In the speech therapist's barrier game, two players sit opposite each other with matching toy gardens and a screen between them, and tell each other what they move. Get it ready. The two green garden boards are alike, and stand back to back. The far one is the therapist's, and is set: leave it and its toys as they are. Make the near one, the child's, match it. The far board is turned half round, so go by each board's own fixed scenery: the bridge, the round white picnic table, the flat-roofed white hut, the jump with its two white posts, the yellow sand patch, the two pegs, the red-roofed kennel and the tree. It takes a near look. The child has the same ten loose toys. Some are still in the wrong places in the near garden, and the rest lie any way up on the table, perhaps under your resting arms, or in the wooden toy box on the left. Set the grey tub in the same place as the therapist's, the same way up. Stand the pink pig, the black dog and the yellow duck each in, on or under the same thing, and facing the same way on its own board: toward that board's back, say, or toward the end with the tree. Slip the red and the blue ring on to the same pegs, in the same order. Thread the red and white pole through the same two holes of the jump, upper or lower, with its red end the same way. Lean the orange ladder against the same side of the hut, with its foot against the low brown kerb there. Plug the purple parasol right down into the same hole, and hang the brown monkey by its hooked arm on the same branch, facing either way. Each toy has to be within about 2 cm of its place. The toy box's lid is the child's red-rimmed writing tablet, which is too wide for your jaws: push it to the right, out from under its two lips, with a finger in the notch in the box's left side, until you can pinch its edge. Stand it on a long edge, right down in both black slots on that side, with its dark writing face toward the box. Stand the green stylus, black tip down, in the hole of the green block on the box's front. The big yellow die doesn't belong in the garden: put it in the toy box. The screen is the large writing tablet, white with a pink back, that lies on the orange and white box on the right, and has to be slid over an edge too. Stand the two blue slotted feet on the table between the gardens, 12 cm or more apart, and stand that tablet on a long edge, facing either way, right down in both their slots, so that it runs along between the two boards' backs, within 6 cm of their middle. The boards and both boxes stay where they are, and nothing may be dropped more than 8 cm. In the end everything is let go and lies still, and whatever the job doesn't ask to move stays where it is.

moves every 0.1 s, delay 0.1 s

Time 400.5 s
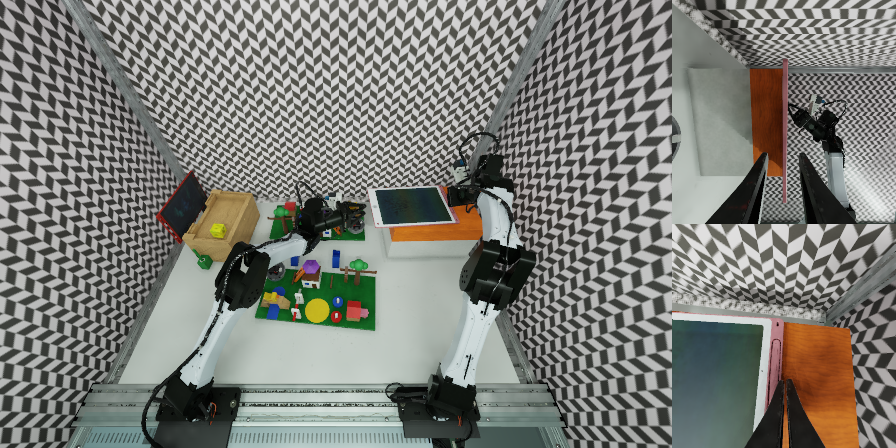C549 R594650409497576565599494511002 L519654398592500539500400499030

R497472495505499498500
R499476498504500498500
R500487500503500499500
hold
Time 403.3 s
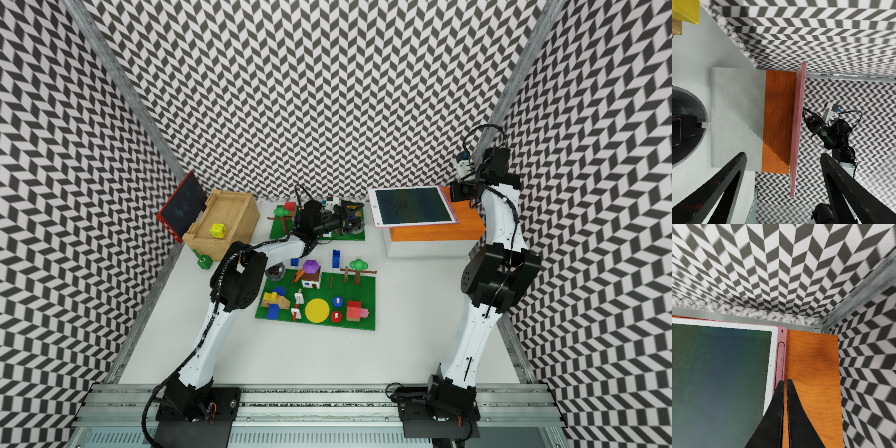C549 R593641408496572569599493513002 L517657396590506543504400506073

R509492465494501501500 L481431479506488496500
R504486457494502500500 L479441476506486496500
R497480450493503499500 L476452474505484496500
R491478448494503499500 L480469479504482497500
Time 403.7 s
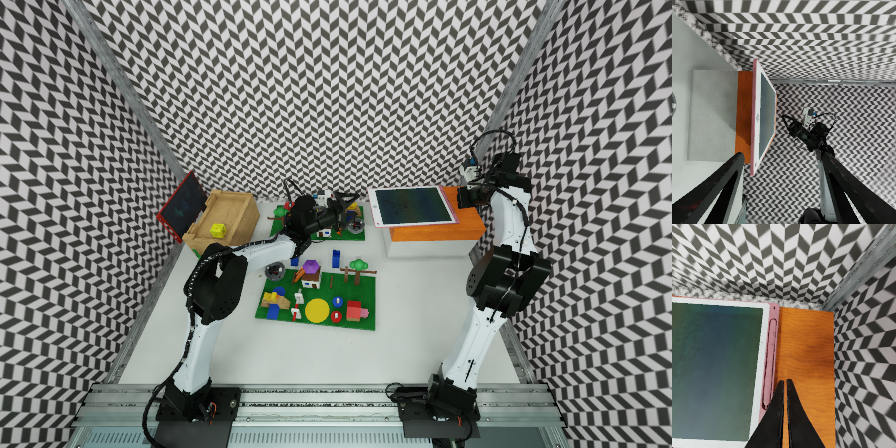C549 R597644401495577564599496512002 L512641391585504552503400503078

R488483447494504499500 L483481483504480497500
R487492445492505500500 L484492487503479497500
R486498446491505500500 L493499493503481497500
R485500448491504500500 L500498500504483496500
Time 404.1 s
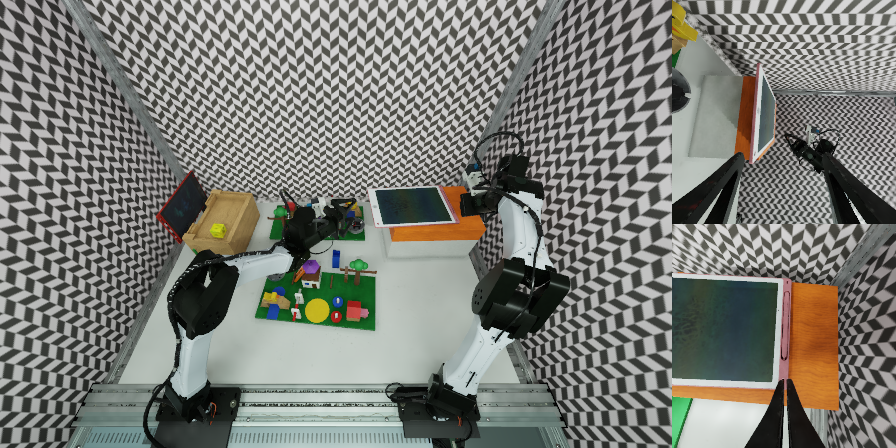C549 R593639385496580559599497511002 L508641384574505567503400503078

R484502448491504500500 L506494504505484495500
R488500461494503500500 L504497505504488496500
R488501461494503500500 L509511510502490498500
R487503458493503500500 L513518514501491499500
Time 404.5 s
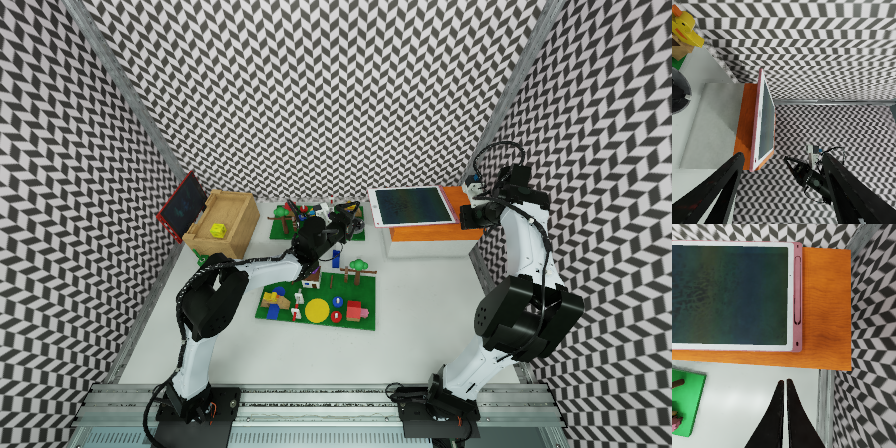C549 R589639372497584554600498509002 L511642384566501575501400501078

R484506450492503500500 L520522516501491499500
R484505447492504500500 L521523514501494499500
R484505446492504500500 L520520511501496499500
R484507447491504500500 L517514512502496498500
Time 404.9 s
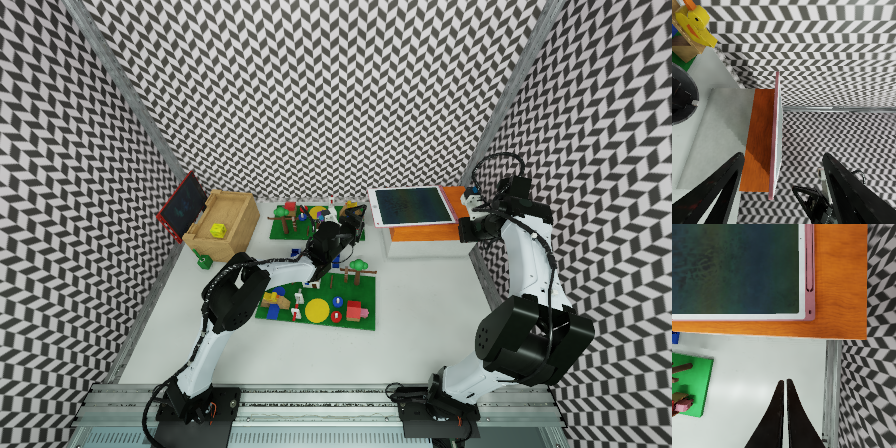C549 R585641360497587549600500507002 L518651389561502579502400501078

R488507459492503499500 L510504509502497498500
R488509459491503500500 L505499504502498498500
R487511457491502500500 L501496500
R485513452490502500500 L500495500
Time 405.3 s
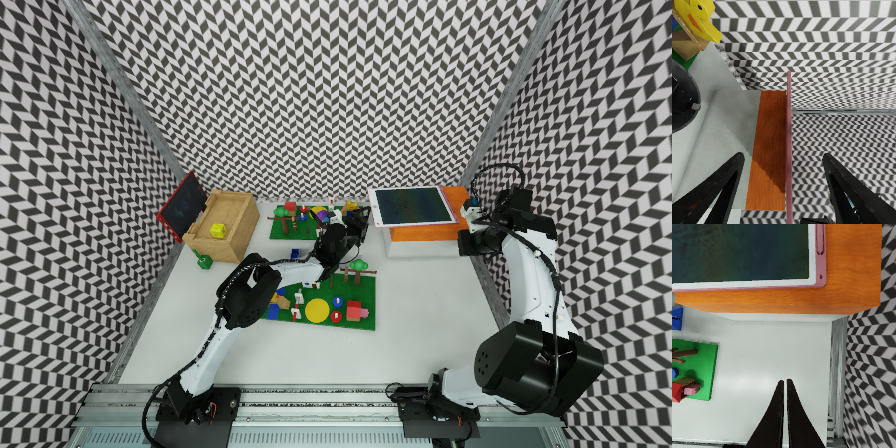C549 R582642349498589545600500505002 L521655392559502581502400501078

R487510457491502500500 L500495499
R490507462493503499500 L500495499
R491507467493503499500 L501496499
R492508469493503499500 L501497499
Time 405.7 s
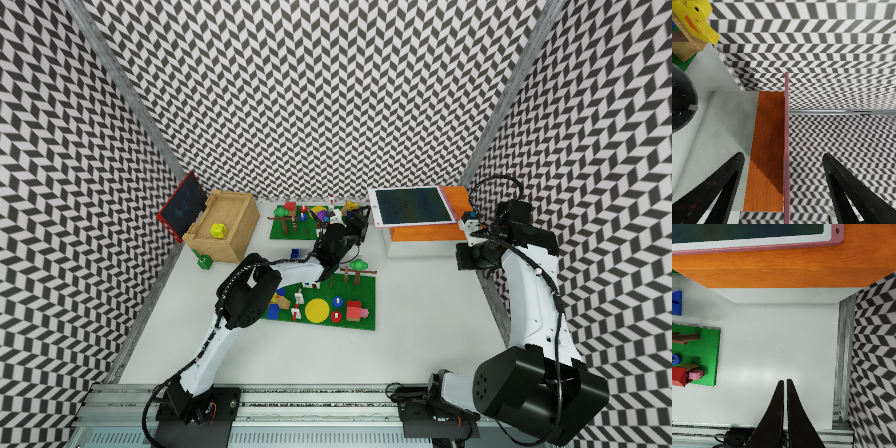C549 R579644340498591541600501503002 L521654392559501581501400500078

R493506472494502499500 L501498499
R494506475494502499500
R495506476495502500500
R495506478495502500500
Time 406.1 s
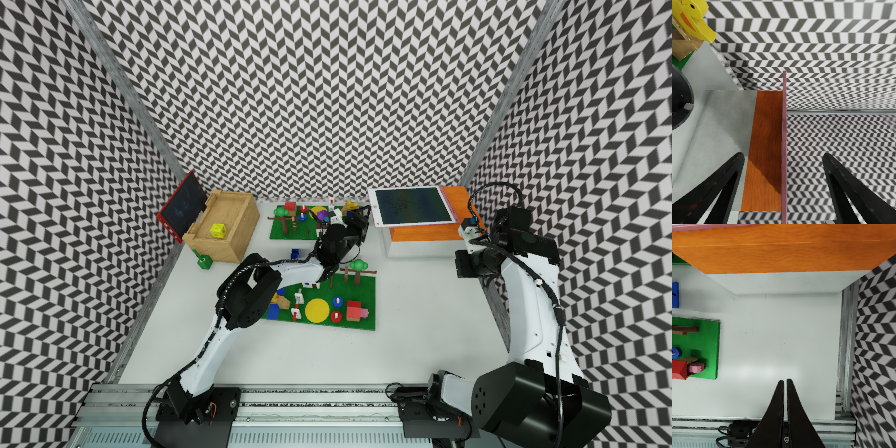C549 R578645335499592539600501502002 L521653391559500581500400499078

R495506477495502500500
R495505478495502499500
R496505480495502499500
R497505483495502499500
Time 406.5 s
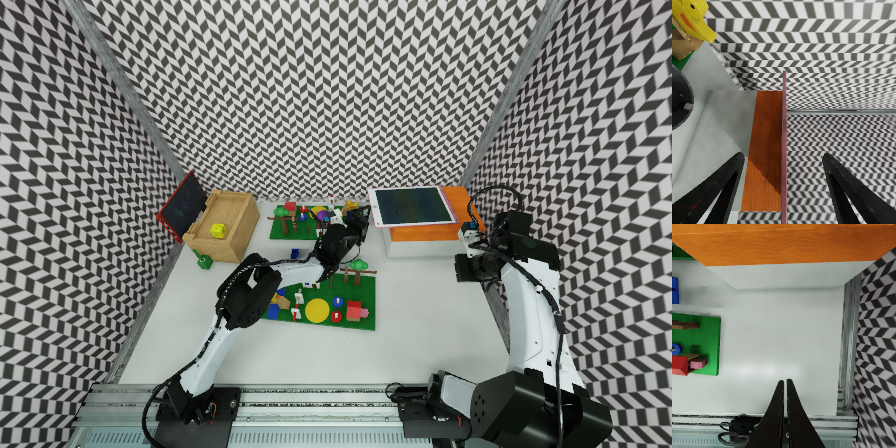C549 R577645332499593538600501501002 L521653391559500581500400499078

R498505485496502500500
R498505486496501500500
R498505486496501500500
R497504487496501500500
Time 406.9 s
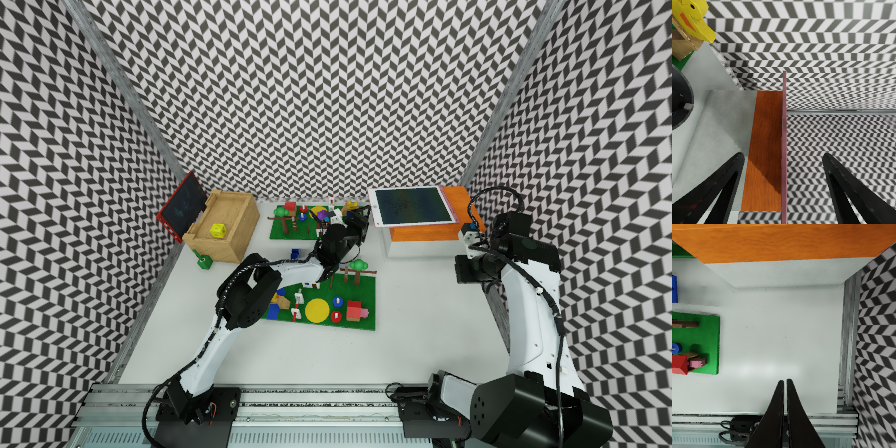C549 R577645331499593537600501501002 L521653391559500581500400499078

R498503489497501499500
R499502493
R500502496
hold
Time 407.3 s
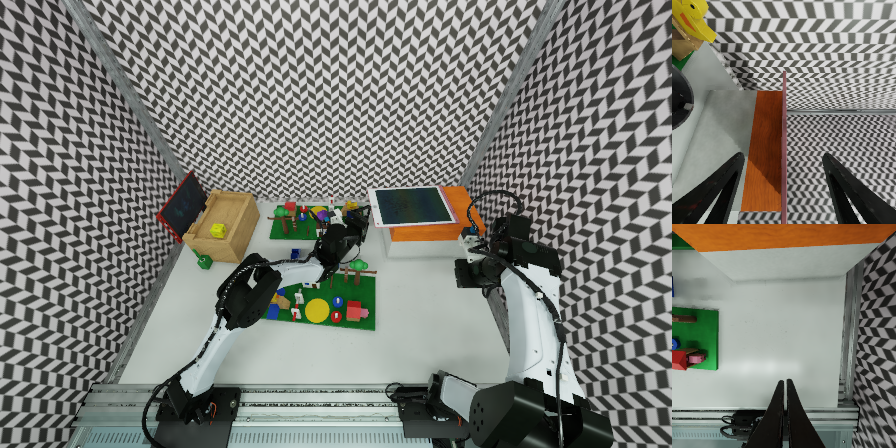C549 R576646328500594535600500499002 L521653391559500581500400499078

hold
hold
hold
L504503509499500501500
L508506517498500502500
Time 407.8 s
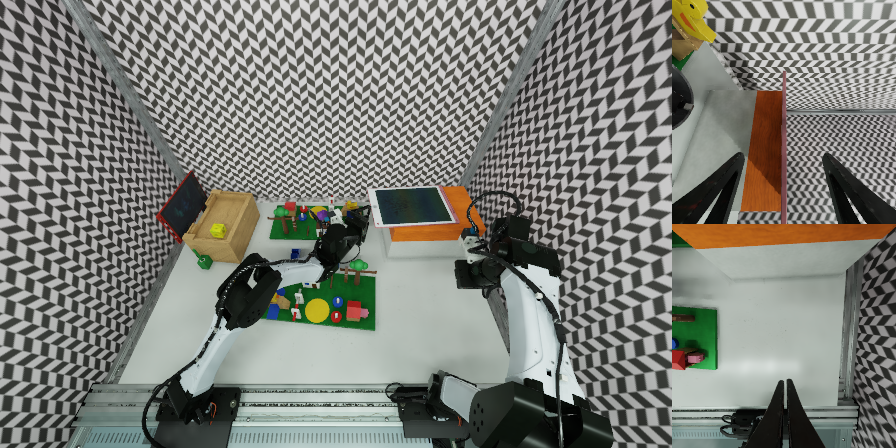C549 R576647328501594534600500499002 L522653392559499581500400499078

L508509517498500502500
L508516515496501503500
L507519513496501504500
L507516514496501503500
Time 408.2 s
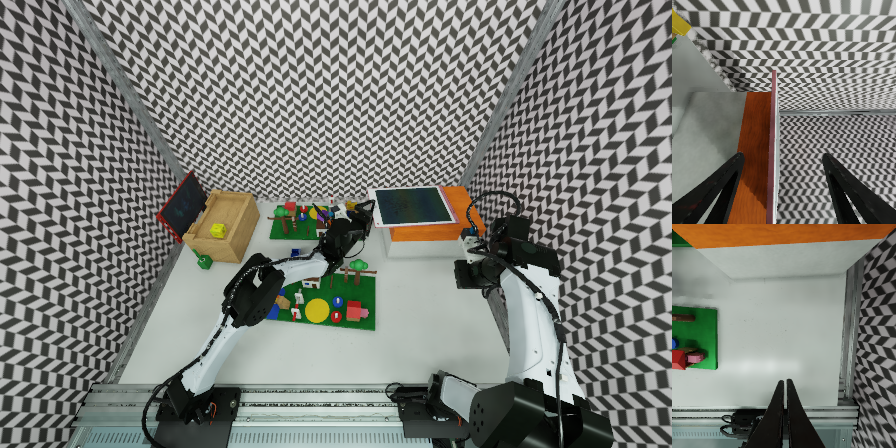C549 R576647328500594534600500499002 L525651396559498581499400498078

L503513511497501503500
L502513510497501503500
L501513510497501502500
L501513511498501502500
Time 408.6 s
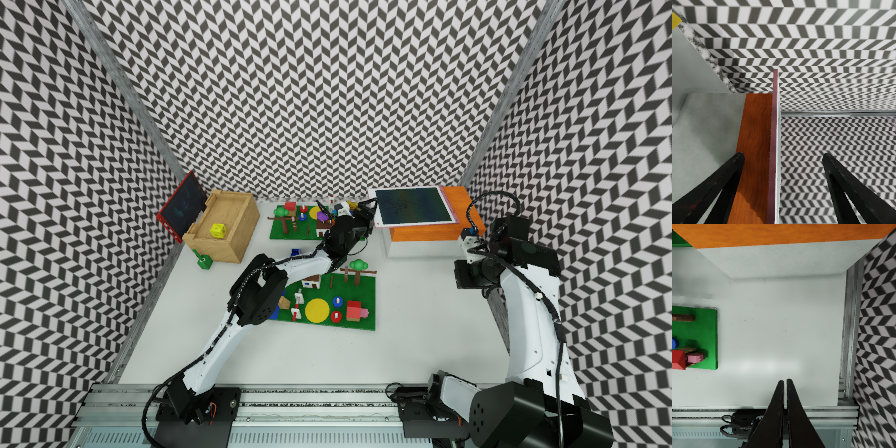C549 R576647328500594534600500499002 L528651398559498581499400498078

L502513508498500502500
L503511506
L503510505
L502510504
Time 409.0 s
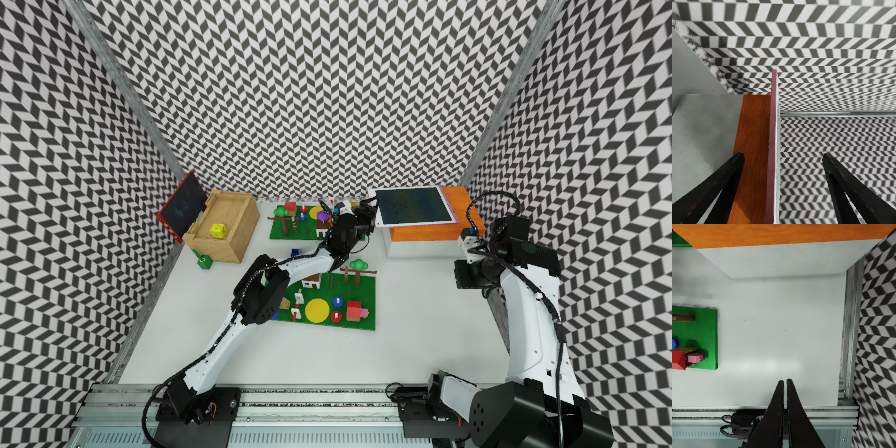C549 R576647328500594534600500499002 L529651400559498581499400498078

L501512503
L500514502498500502500
L499514502
L499513501
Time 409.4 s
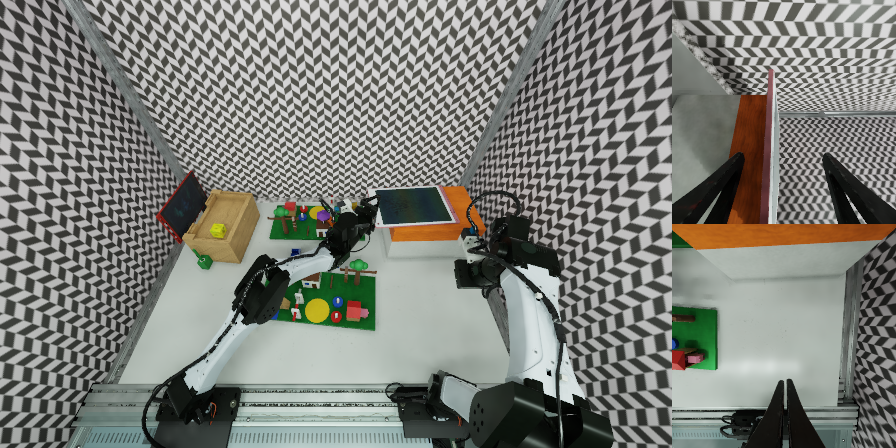C549 R576647328501594534600500499002 L530650400559498581499400498078

L499513501
L499512501
L499512501
L500512501
L500512501
L499512501498500502500
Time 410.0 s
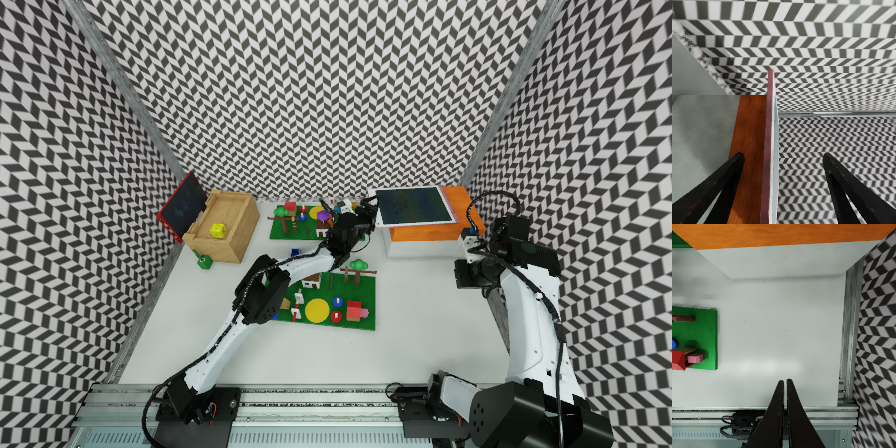C549 R576647328501594534600500499002 L530650401559497581498400497078

L499512501497500502500
L499510501498500502500
L499508501
L500507500
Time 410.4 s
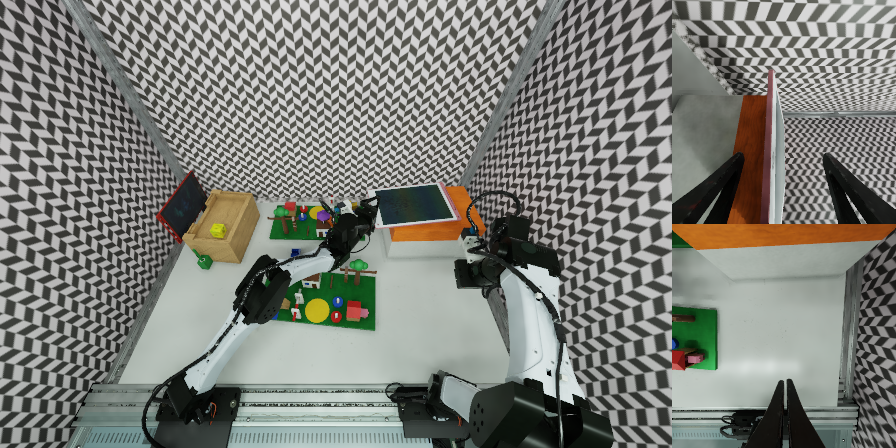C549 R576647328501594534600500499002 L530651401559497581499400498078

L500506500
L499504500
L499503500
hold
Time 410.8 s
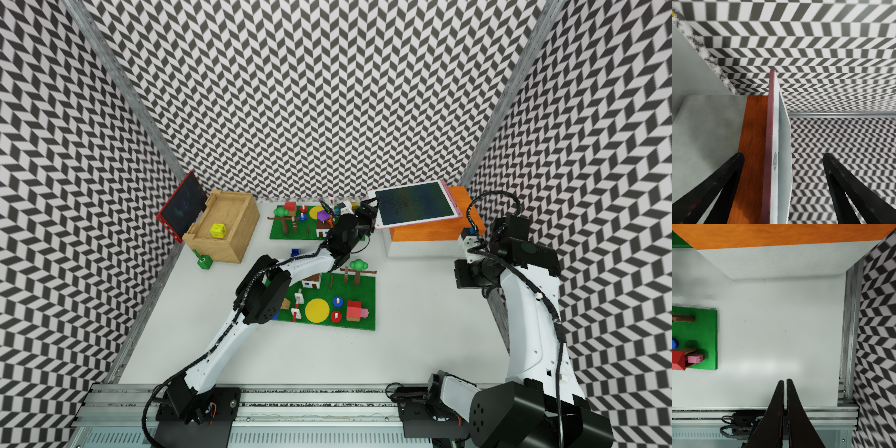C549 R576647328501594534600500499002 L530653401559499581500400499078

hold
hold
hold
L501498499
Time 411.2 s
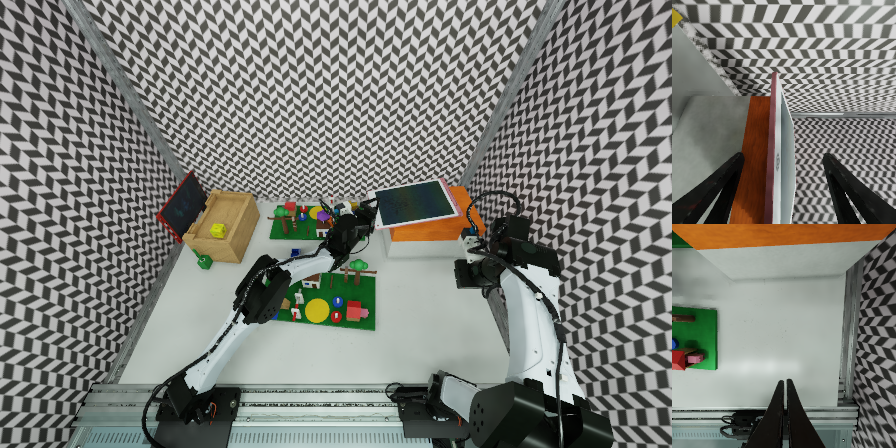C549 R576647328501594534600500499002 L529654401558500581501400500078

L503495498
L502487498502500498500
L502480498503500496500
L502479499504500496500
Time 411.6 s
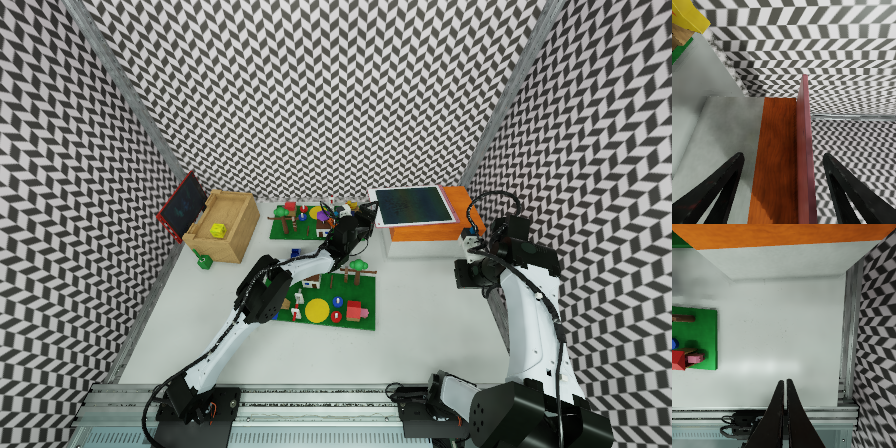C549 R576647328501594534600500499002 L529659401558504581504400503078

L501480500504500496500
L500475497505500495512
L501471494505500495512
L495475487504500495507
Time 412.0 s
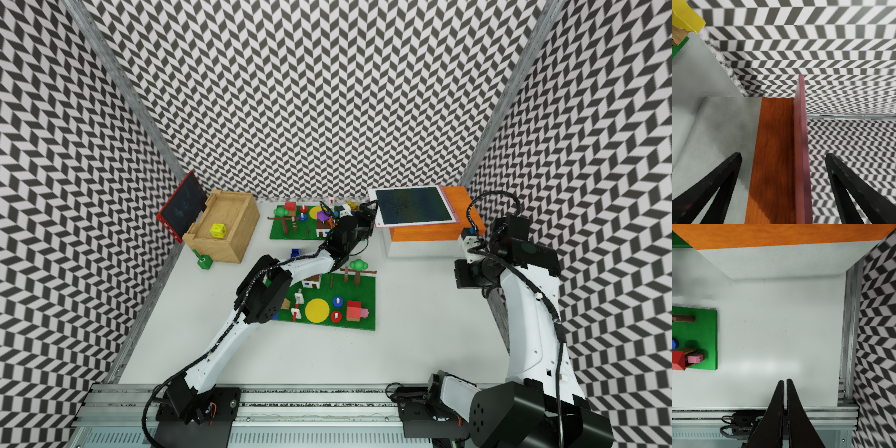C549 R576647328501594534600500499002 L529657401558502581502400501086

L489479482503500497500
L487478479503500497500
L490470484505499495500
L492467487505499495500
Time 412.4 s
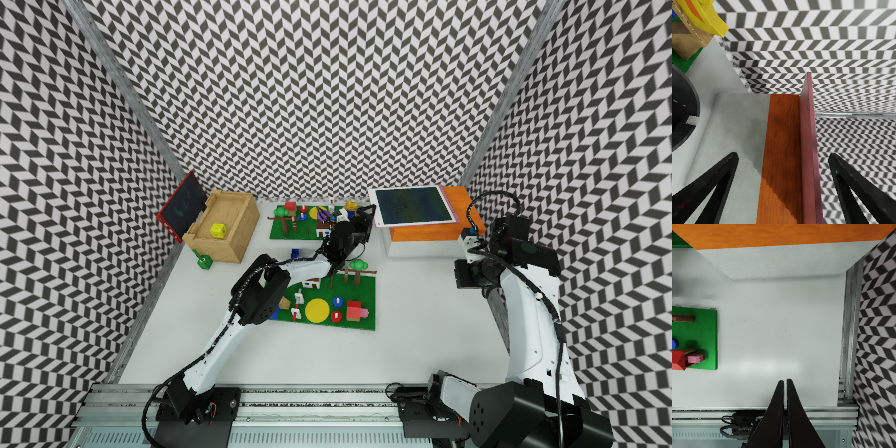C549 R576647328501594534600500499002 L526661397559505581504400503090

L492471489504499496500
L492477490503500497500
L492479492503499497500
L492480492503499497500
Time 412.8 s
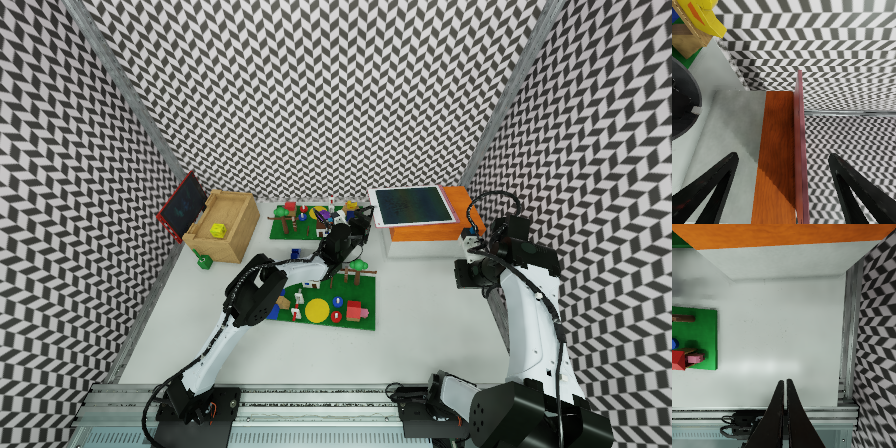C549 R576647328501594534600500499002 L524658394559503581503400502090

L492481492502499498500
L493480493502499498500
L494479495503499498500
L496478496503499497500
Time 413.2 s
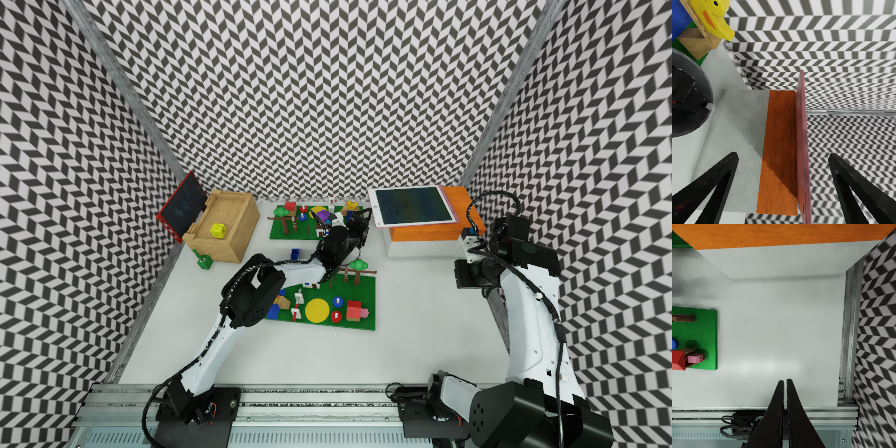C549 R576647328501594534600500499002 L522659392559504581503400502090

L497479497503499497500
L497479498503499497500
L498480498502499498500
L498480498502499498500
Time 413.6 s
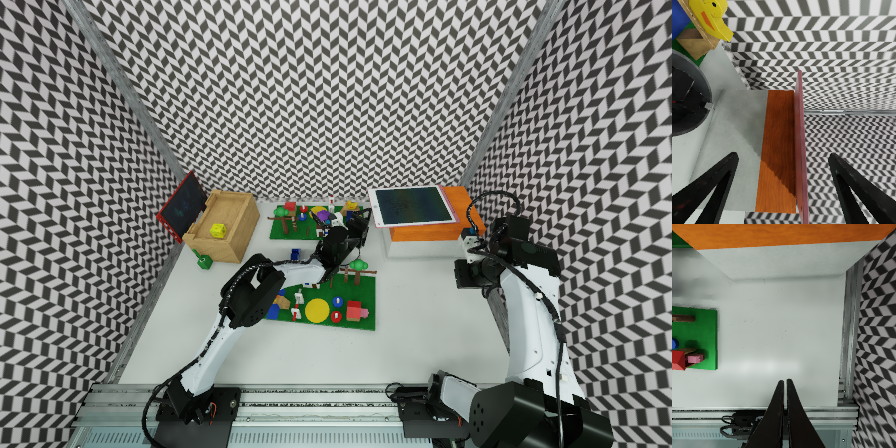C549 R576647328501594534600500499002 L522659392559503581503400502090

L498482498
L499488499
L500497499
L500504500
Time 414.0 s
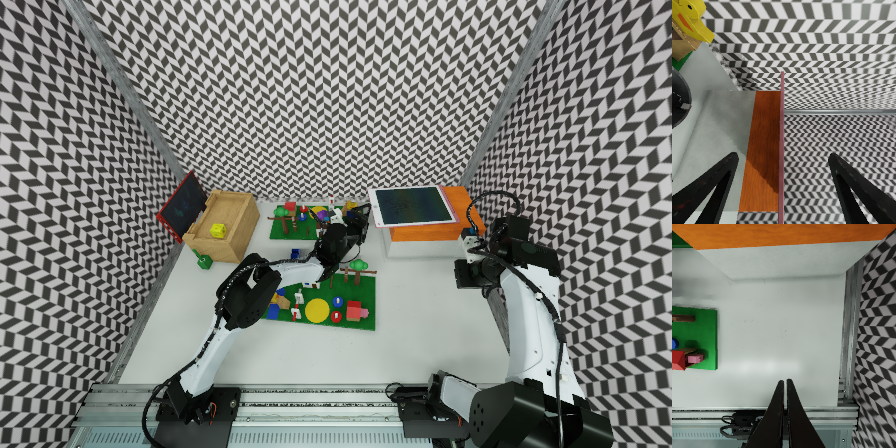C549 R576647328501594534600500499002 L521652391558499581500400499090

L500506500
L500505500
L500505500
L500504500
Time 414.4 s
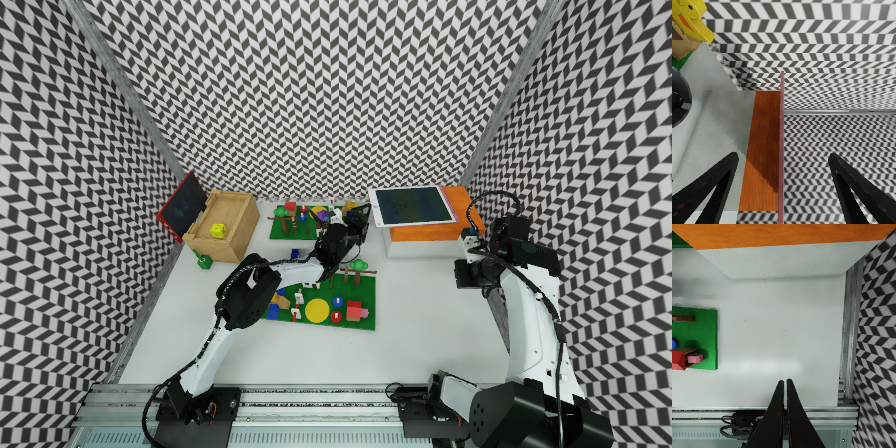C549 R576647328501594534600500499002 L521653391558500581500400499090

L500504500
L501503500
L501503500
L501503500
L500503500
L500503501
L500503501
L500502501
L500503500
L500502500
L500502500
L507507510499500501488
L513510517498499502488
L514511519498499502493
L510514519497499503500
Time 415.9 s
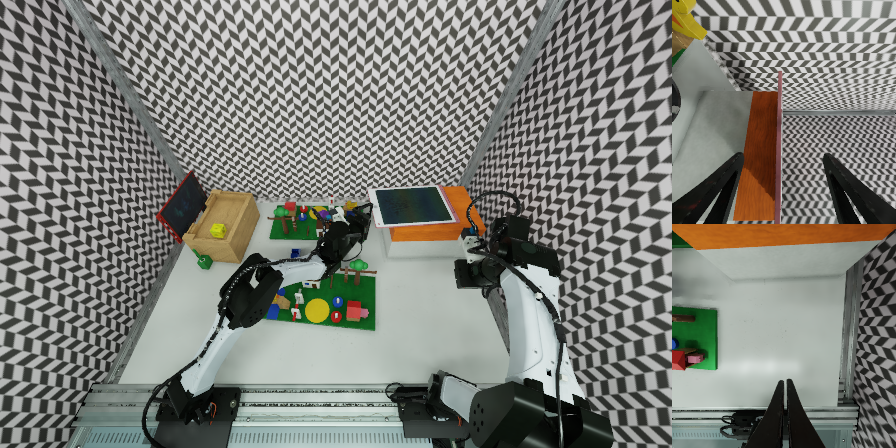C549 R576647328501594534600500499002 L523652393558499581500400499079

L507514518497499503500
L506510518498499502500
L506509515
L505509514
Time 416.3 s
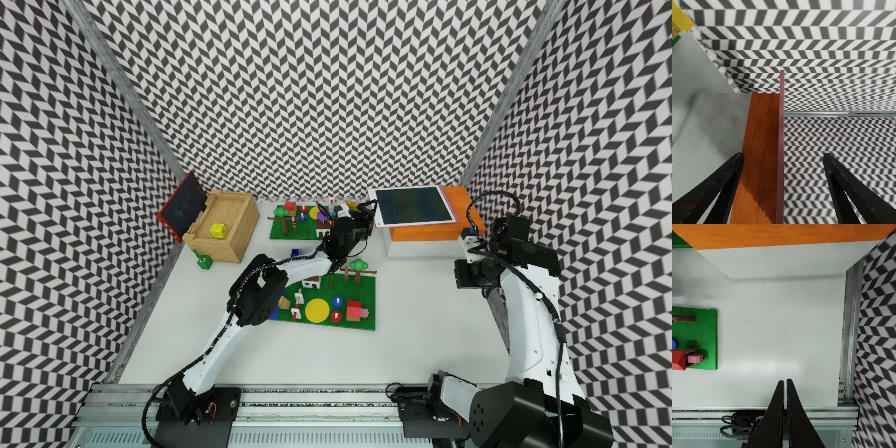C549 R576647328501594534600500499002 L527653397558500581501400500079

L503510513
L504507509499500500500
L505504505500500500500
L503504504
